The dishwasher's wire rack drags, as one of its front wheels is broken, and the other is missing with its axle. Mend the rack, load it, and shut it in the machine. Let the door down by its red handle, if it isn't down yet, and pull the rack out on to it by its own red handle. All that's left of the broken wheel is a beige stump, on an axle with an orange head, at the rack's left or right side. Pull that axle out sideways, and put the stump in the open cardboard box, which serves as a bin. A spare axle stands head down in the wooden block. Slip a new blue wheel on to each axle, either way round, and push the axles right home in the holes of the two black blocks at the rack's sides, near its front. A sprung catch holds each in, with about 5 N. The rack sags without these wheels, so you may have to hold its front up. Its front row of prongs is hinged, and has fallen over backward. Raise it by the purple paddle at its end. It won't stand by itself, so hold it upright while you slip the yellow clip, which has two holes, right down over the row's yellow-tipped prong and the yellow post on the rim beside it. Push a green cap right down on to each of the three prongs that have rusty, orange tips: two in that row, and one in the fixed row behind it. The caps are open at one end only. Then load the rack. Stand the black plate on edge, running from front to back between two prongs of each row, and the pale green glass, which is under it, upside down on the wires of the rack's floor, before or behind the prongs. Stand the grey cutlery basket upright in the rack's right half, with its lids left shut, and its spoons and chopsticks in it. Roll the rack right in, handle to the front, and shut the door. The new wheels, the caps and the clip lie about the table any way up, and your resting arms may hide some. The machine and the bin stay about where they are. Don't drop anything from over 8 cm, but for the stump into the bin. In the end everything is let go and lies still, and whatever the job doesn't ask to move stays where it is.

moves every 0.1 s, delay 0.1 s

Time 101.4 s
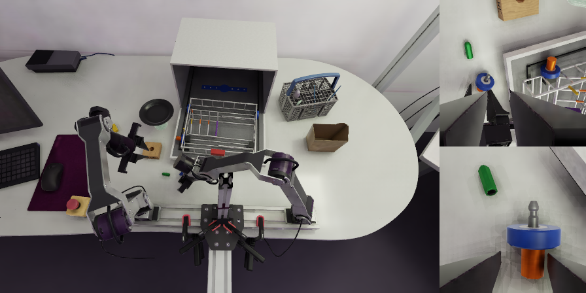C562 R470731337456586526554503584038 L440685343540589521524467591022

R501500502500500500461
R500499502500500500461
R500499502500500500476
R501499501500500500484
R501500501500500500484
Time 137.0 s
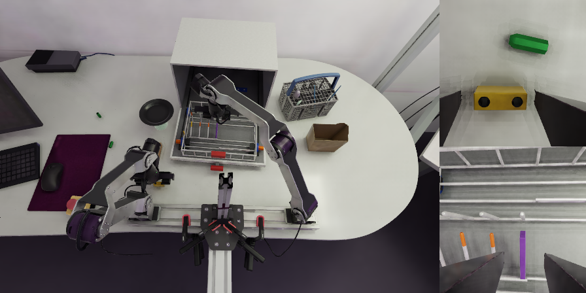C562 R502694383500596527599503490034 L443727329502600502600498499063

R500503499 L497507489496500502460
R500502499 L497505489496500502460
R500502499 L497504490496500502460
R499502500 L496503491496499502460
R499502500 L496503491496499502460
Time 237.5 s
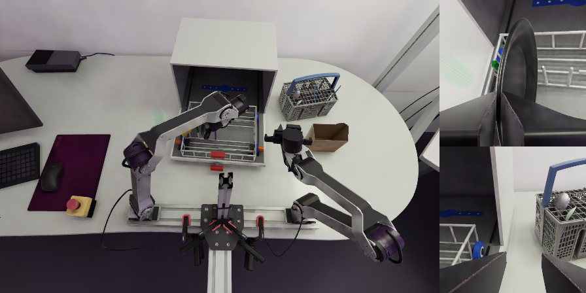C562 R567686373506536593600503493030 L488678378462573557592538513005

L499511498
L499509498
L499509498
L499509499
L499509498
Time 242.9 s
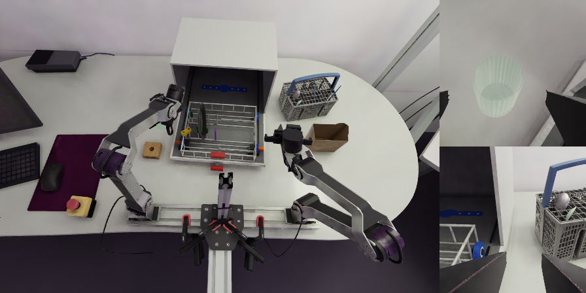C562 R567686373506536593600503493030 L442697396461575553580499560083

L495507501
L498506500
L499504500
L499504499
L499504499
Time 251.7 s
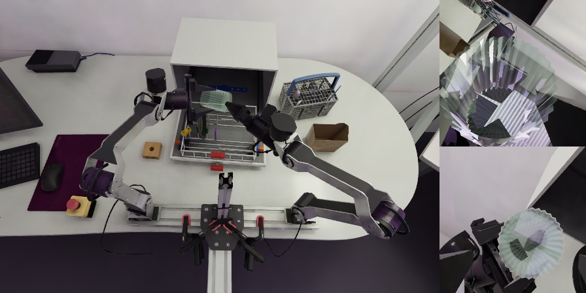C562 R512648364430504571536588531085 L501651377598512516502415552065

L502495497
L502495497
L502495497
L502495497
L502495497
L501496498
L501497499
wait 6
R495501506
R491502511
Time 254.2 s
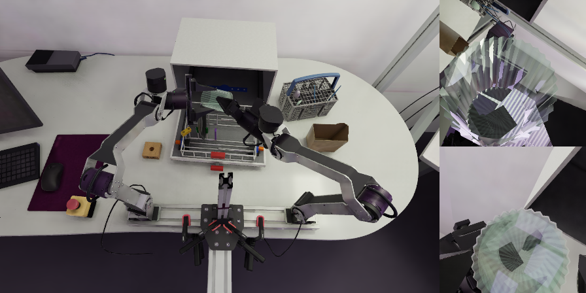C562 R505650371429505571537588531079 L502650376598511515502414551065

R500498502501500501460
R501500501500501500460
R501500502500501500460
R501500502500501500460
R501499502
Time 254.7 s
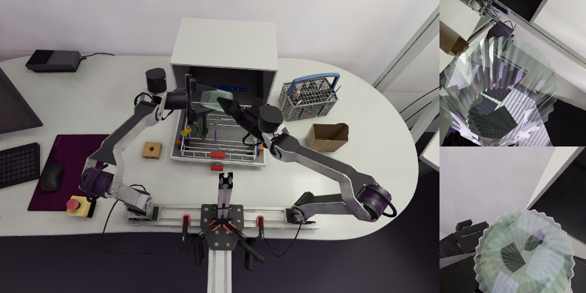C562 R504650371429504570536588532064 L502650376598511515502414551065

R501499502
R502499502
R502499502
R501499501
hold
R501499502
R502499502
R502499502
R501499502
R501499502
R502499502
R502499502
L500500500500500500523
L500500500500500500523
L500500500500500500520
R501496500 L500503501
R501495500 L500504501
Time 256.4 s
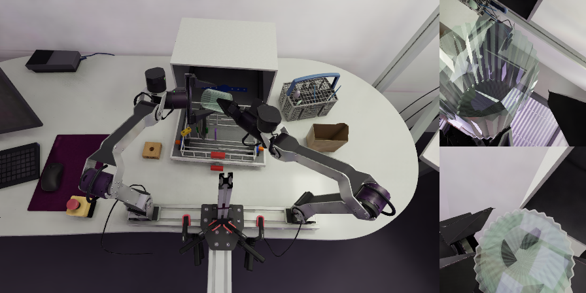C562 R504652372429506570538588530064 L502648376598511515502413550087

R501496500 L500504500
R500495500 L500503500
R501495500 L485501498
R500495500 L470500496
R500495500 L472499499
R501496500 L470499500
R500496500 L466499497
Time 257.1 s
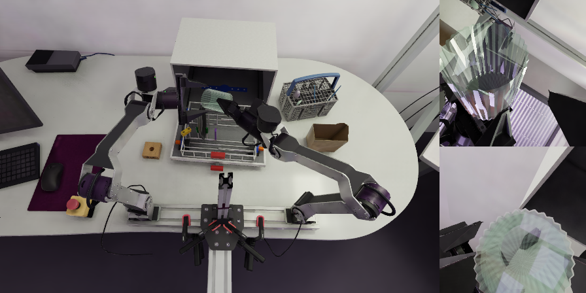C562 R504652372429506571538588530064 L494647374599510513502413550087

R500495500 L472499500
R499500497499499495490 L470499503499490500500
R498505495496498489490 L465501502499484501500
R499502495497498490490 L469502500499486501500
R499496494498497491490 L468503500499485500500
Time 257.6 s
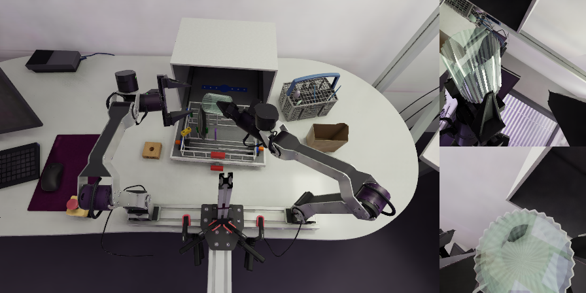C562 R505657372430519569547585524064 L479646374596511526496413549087

R498498493497497489490 L464504501499483500500
R497498494498497491490 L468505501499485500500
R496498494498497490490 L467503500499485500500
R497503494496497487490 L463504501499482500500
R496502495497498490490 L468504501499484500500
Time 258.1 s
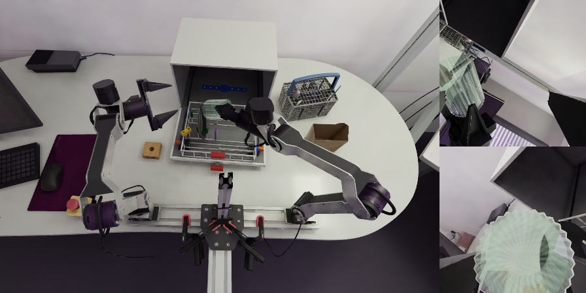C562 R505659369433536565561577520064 L465646374588511546486413548087

R496501496497498490490 L468504500500485500500
R496504495496497487490 L463504500499483500500
R496503496497497489490 L468505501498485500500
R495502496497497490490 L467504500499484500500
R496505495496497488490 L463505500498482499500
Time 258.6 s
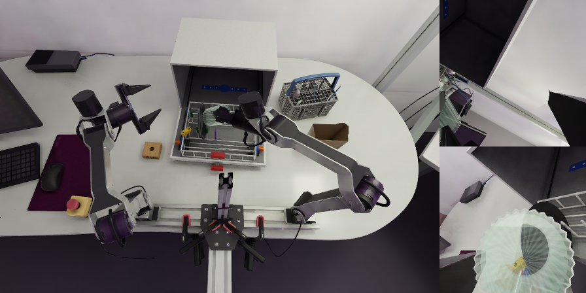C562 R504664366440554559574565516064 L450646374575510566475413542087

R496504496496497490490 L468505500498485499500
R494505496496497489490 L467504500499485500500
R494508496496497486490 L462504500499483500500
R493506496497496489490 L467504500499485500500
R491509497497496488490 L482504500499491499500
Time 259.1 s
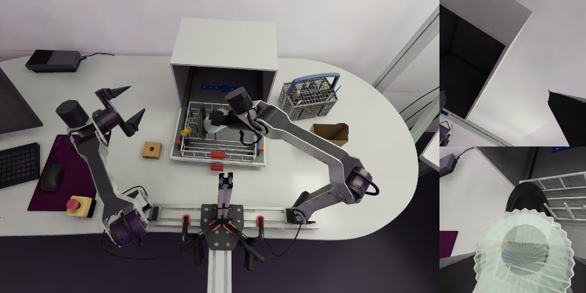C562 R503668364451571551586549514064 L435646374557511582465413535087

R491514496496496485490 L494504500499497499500
R487518496495495482490 L498505500
R486521497495495482490 L497505501
R485522498495495483490 L497504501
R486519498496496485490 L498504501
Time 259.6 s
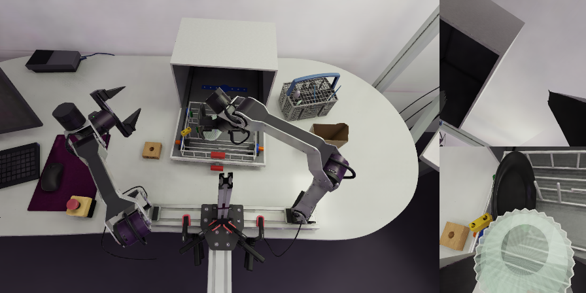C562 R499678362472587541596524516064 L432646374553510584463413534087

R488515498497496488490 L498504500
R492506499499497494490 L498504500
R494505499499498495490 L498504501
R496505499499498494490 L498504501
R495506499499497494490 L498504500
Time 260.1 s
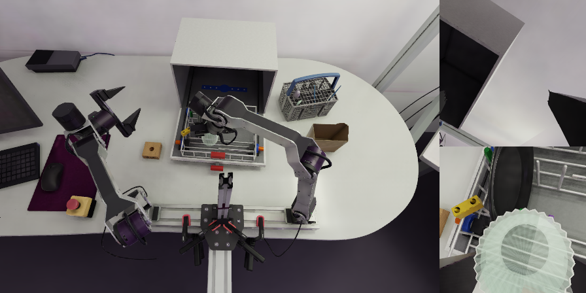C562 R497683361482591537598512518064 L432646374553510584463413533087

R495507499499497494490 L498504500
R494506499499498495490 L498504501
R494505498499498495490 L498504501
R494505499499498496490 L499504500
R496502499 L499504500
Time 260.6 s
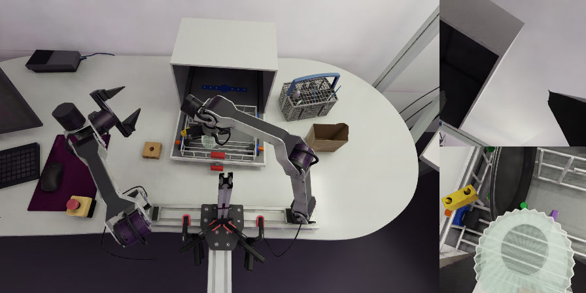C562 R495686361490594534598503520064 L432646374553510584464413533087

R498500500 L498504501
R499498500 L498504501
R499497500 L498504501
R499497500 L499504500
R499497500 L499504500
R499497500 L498504500
R499497500 L498504501
R499498500 L498504501
L499504501
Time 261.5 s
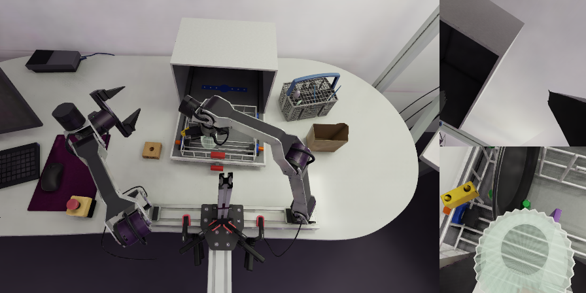C562 R495687361491594533598502521064 L432646374553510584464413533087

L499504500
L499504500
L498504501
R499510498502500501490 L498504501
R498519496 L499504501
R500518495501500501490 L499504500
R503518496 L499504500
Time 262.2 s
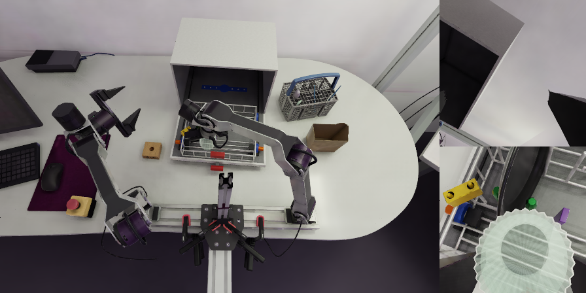C562 R493690360489593536597503523064 L432646374553510584464413533087

R504516499 L498504501
R503516499 L498504501
R504514499 L499504501
R503510499 L499504500
R503510499 L499504500
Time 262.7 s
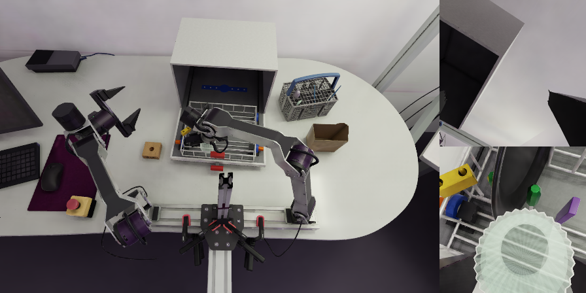C562 R493696360488593536597503523064 L432646374553510584464413533087

R503510500 L498504501
R503512499 L498504501
R503512499 L499504501
R504510499 L499504500
R504507499 L499504500
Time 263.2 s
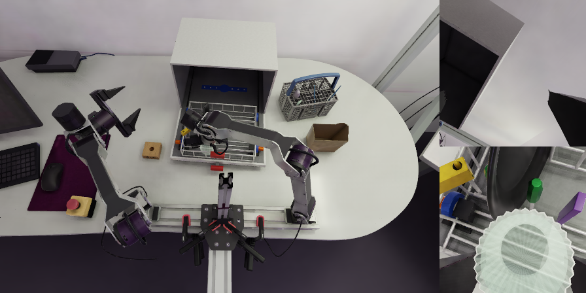C562 R493699360488592536597503523064 L432646374553510584464413533087

R503505500 L498504501
R502504500 L498504501
R503504500 L499504501
R503504500 L499504500
R503504500 L499504500
R503504500 L498504501
R503504500 L498504501
R502503499 L499504501
R502503499 L499504500
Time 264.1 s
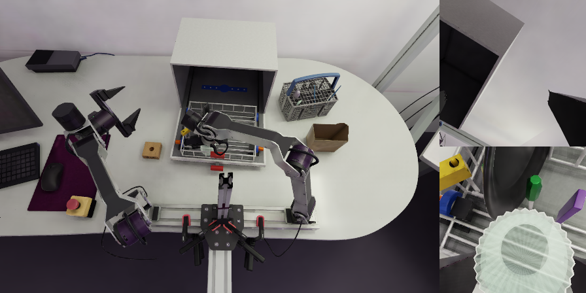C562 R493700360488592536597504522064 L432646374553510584464413533087

R502502499 L499504500
R502502500 L498504501
R501502500 L498504501
R501502499 L499504501
R501502499 L499504500
R502503499 L499504500
R502503499 L498504501
R502502500 L498504501
R501502500 L498504501
R501502499 L499504500
R501502499499500499521 L499504500
R501503500499500499521 L499504500
R501502500500500500518 L498504501
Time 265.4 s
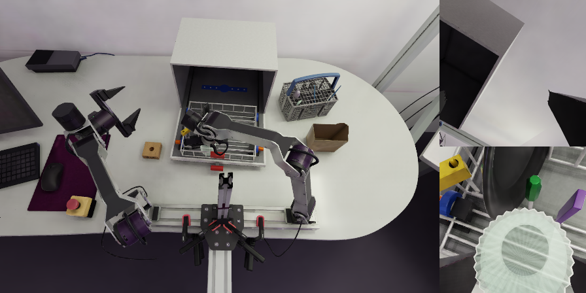C562 R493700360488592536597504522073 L432646374553510584464413533087

R501502499 L498504501
R501501499 L499504501
R502502499 L499504500
R501487499 L499504500
R500472499 L498504501
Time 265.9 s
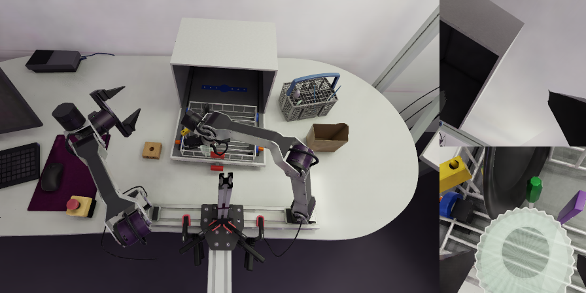C562 R493700360489592536597503522083 L432646374553510584464413533087

R500462501 L498504501
R500460503 L499504501
R514473508502504506500 L499504500
R526485514504506511500 L499504500
R533495514503507510500 L498504501
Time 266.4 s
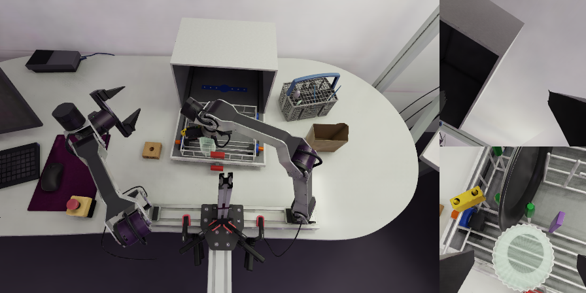C562 R495685362485591539598508520083 L432646374553510584464413533087

R536498512502507510500 L498504501
R535498512503507511500 L498504501
R534498511503506510500 L499504500
R536498512503507510500 L499504500
R536498513504507511500 L499504501
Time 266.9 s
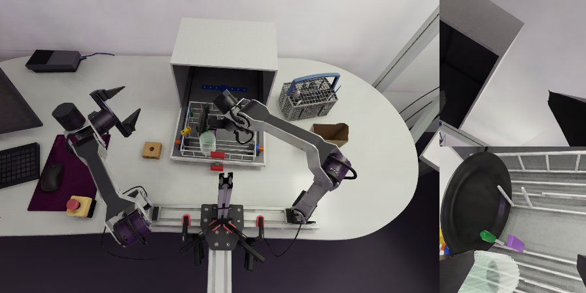C562 R510683369473584547596526508083 L432646374553510584464413533087

R535498512504506510500 L498504501
R534498512504506510500 L498504501
R535498513504507511500 L498504500
R534499512503507510500 L499504500
R535499512503507510500 L499504500
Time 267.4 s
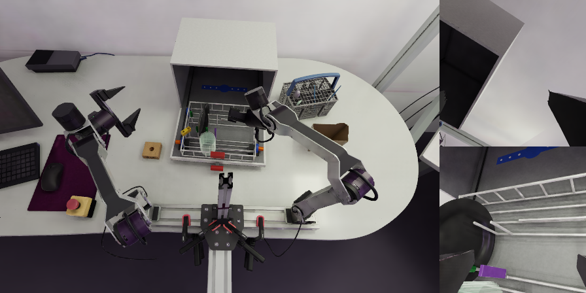C562 R527681377464573558589545499083 L432646374553510584464413533087

R535498513504507511500 L498504501
R534498513504507510500 L498504501
R534499513504507510500 L499504501
R535500514504507511500 L499504500
R534500513503507510500 L499504500
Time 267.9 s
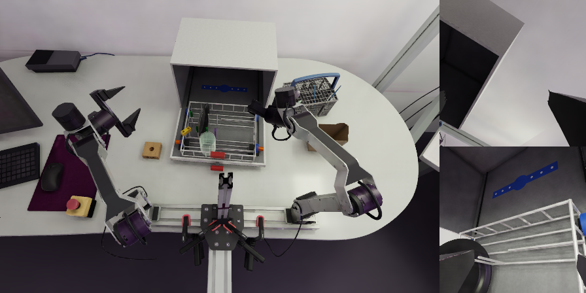C562 R540679384458562566579561493083 L432646374553510584464413533087

R534501513503507510500 L498504501
R534500514504508511500 L498504501
R533502513503508511500 L499504501
R533503512503507511460 L499504500
R534503514503507511460 L499504500
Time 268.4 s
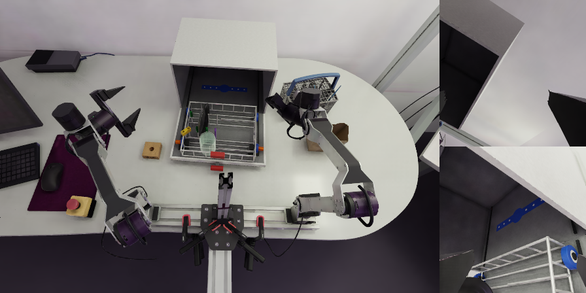C562 R555677391456548576565575490077 L432646374553510584464413533087

R533504513502508510464 L498504501
R533507513502508511484 L498504501
R534507514502507512494 L499504501
R532508514502507511500 L499504500
R533508514502507511500 L499504500
